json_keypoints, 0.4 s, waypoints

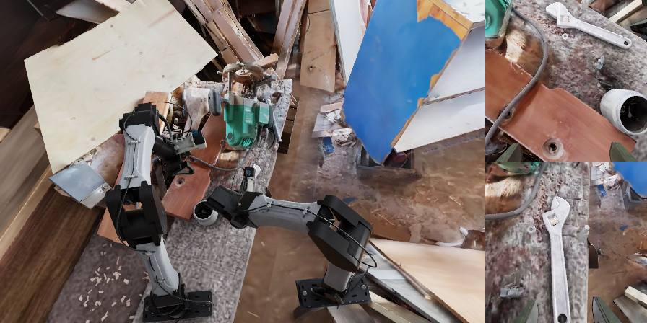R 295 -10 98, 67 -22 -71, -26 -96 5, 45. L 386 174 185, 6 -49 -87, -99 -17 2, 69. Camera -123 37 973, 53 -3 -85, -9 -100 -2
{"right": {"points": [214.9, 16.5, 183.2, 303.8, 21.4, 96.5, 287.0, -40.9, 99.8]}, "left": {"points": [378.9, 233.4, 289.5, 342.6, 166.8, 186.4, 430.4, 181.8, 184.3]}}

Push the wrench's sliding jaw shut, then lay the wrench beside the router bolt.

{"right": {"points": [216.3, 22.0, 205.7, 309.8, 31.7, 124.3, 292.9, -31.1, 123.3]}, "left": {"points": [378.9, 233.3, 289.6, 342.1, 166.6, 186.5, 430.9, 181.8, 184.3]}}
